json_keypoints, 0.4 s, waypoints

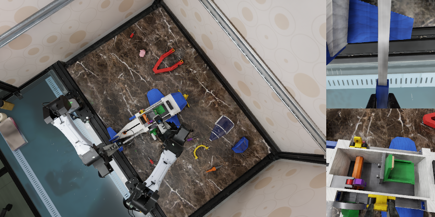R 315 -64 144, 0 73 -68, 100 2 3, 15. L -10 -20 104, -1 2 -100, -7 -100 -2, 12. Camera 262 -157 1346, 9 12 -99, 81 -59 0
{"right": {"points": [314.9, -151.5, 226.3, 298.0, -64.2, 143.9, 332.6, -63.4, 144.9]}, "left": {"points": [-8.7, -22.8, 224.1, -10.9, -36.6, 103.8, -8.5, -4.4, 104.4]}}

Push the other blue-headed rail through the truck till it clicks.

{"right": {"points": [312.7, -153.4, 214.2, 299.9, -67.6, 130.7, 319.9, -67.0, 130.6]}, "left": {"points": [-4.8, -25.5, 218.1, -8.5, -34.4, 98.1, -6.8, -14.5, 98.2]}}
